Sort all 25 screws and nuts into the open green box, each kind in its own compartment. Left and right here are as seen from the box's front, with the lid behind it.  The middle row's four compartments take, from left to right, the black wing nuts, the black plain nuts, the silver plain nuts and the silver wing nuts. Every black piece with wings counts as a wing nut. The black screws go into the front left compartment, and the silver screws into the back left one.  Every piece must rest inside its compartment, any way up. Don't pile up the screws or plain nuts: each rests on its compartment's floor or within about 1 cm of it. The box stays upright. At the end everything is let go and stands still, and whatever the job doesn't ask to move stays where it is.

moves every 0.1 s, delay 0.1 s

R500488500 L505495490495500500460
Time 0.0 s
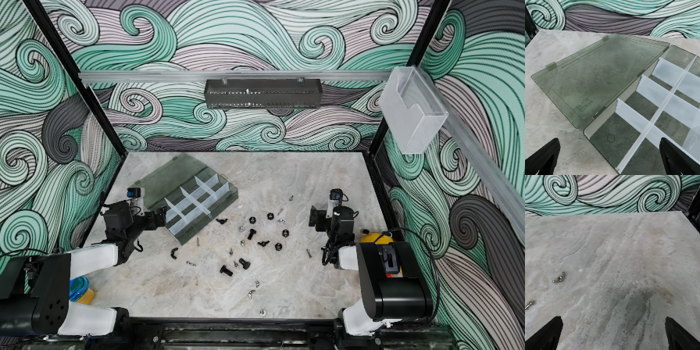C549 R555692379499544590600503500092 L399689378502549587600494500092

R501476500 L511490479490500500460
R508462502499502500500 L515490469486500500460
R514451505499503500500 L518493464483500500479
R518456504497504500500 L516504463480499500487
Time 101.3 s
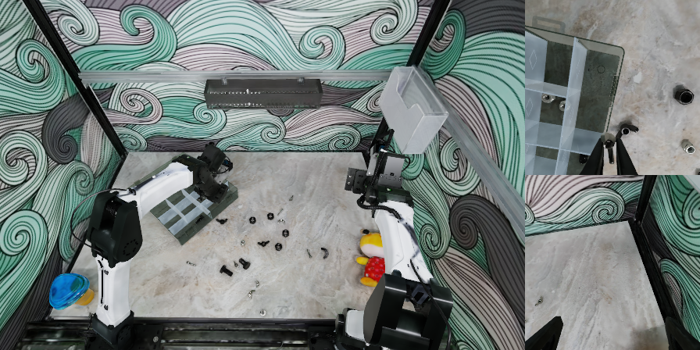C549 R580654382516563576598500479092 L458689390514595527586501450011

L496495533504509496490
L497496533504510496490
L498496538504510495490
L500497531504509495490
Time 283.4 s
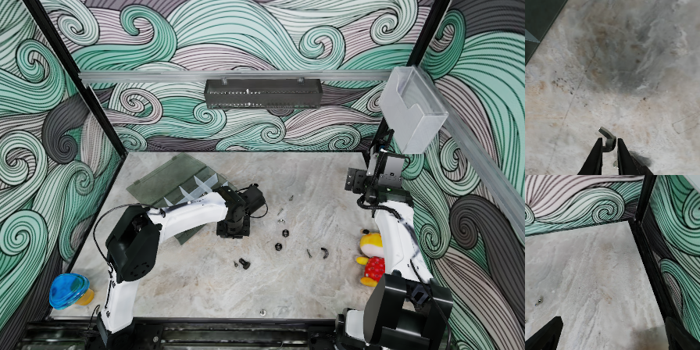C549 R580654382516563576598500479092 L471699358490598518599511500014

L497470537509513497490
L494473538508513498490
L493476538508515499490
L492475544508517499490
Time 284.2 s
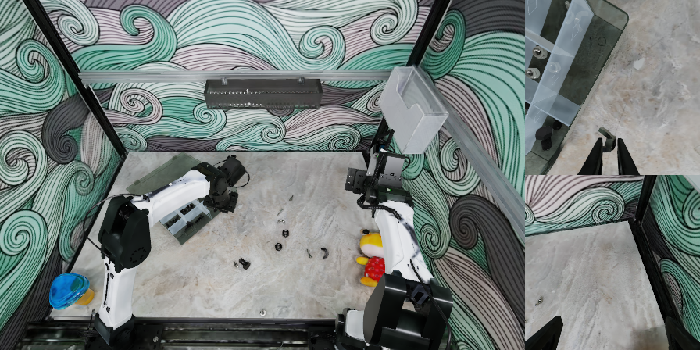C549 R580654382516563576598500479092 L462691379495596527597511478014

L498485535506514498490
L496486536506514498490
L496487538506515498490
L495488544507517497490
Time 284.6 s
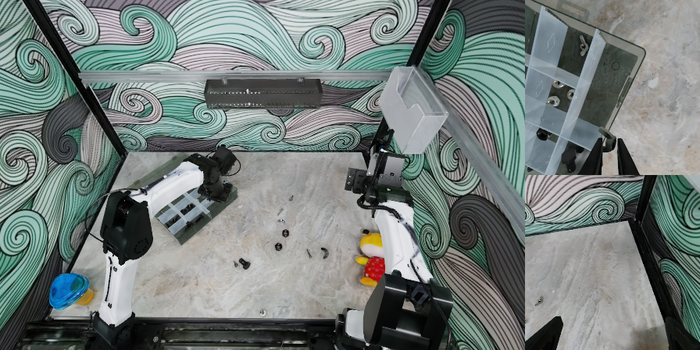C549 R580654382516563576598500479092 L457690390497596529594512467014

L498489534506513497490
L495489535506513497490
L498488538507515497490
L497487541507516497490
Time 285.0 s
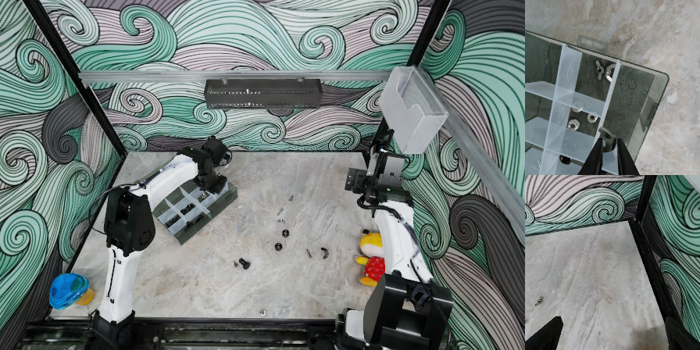C549 R580654382516563576598500479092 L452690402502595531589513456013

L499488534506514498490
L498495525503511498490
L502500517501510499490
L504503513500508499490
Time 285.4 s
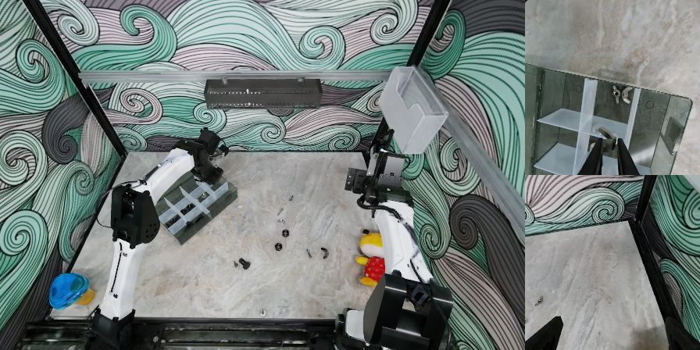C549 R580654382516563576598500479092 L449690411505594534584514448013

L506503510500507498490
L505500509501506498490
L504496509502505498490
L504494511503504498490
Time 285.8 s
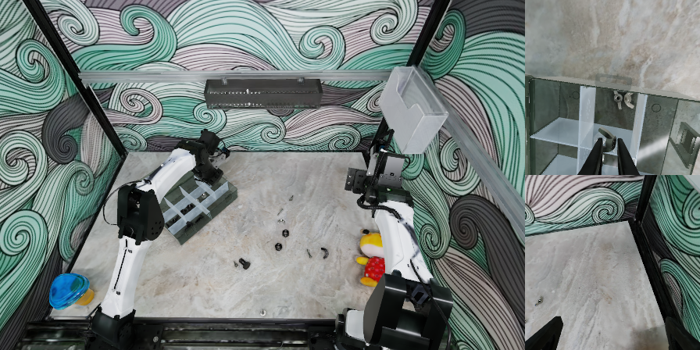C549 R580654382516563576598500479092 L448695412505595530581513443013

L505495512503504497490
L505496511502503497490
L505495509502503497490
L506493507502502497490
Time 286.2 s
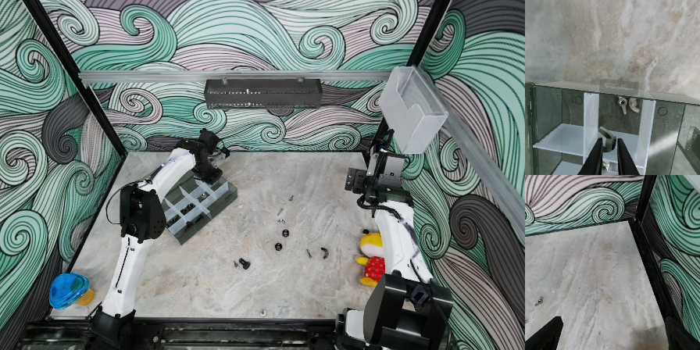C549 R580654382516563576598500479092 L448696414506595530579513441013

L507491504502502497490
L508490505503501497490
L508490505503501497490
L507490505503501497490
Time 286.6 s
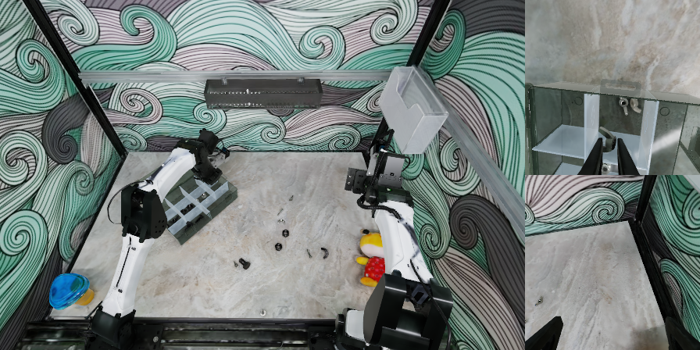C549 R580654382516563576598500479092 L447697415506596528579513440013

L508490505503501497490
L508490506504501497490
L508490506504501497490
L508491506504501497490
L508491506504501497490
L508491506504501497490
L508491506504501497490
L508491506504501497490
L507491505503501497490
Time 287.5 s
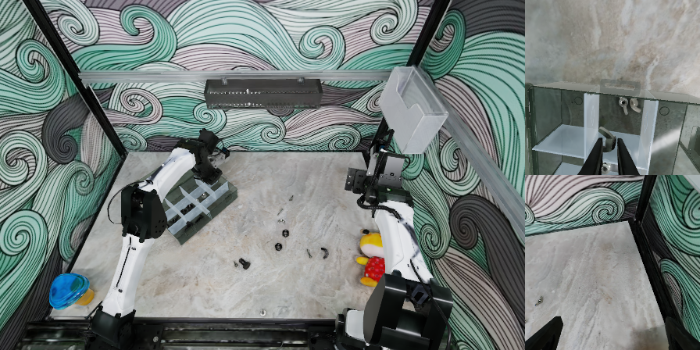C549 R580654382516563576598500479092 L447697415506596529579513440013

L506491505503501498490
L504492504503500498490
L503493504
L502494503
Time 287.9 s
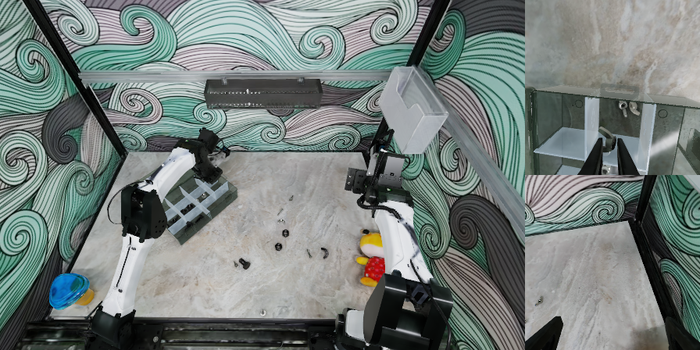C549 R580654382516563576598500479092 L448696415508595530579512440013

L502494502
L502494501
L502495500
L502495500
L502495500
L502494500
L502494500
L501503501
L501510501
